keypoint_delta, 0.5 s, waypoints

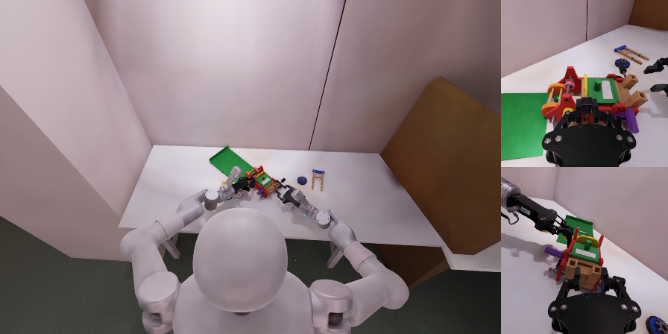R 137 1017 682, -69 8 72, 67 -31 68, 33. L -5 1019 743, 73 25 64, 66 0 -75, 16. Camera 1109, -1 78 63, 100 1 0

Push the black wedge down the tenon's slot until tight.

R508492508508512507517540505 L500500500489500512509500489
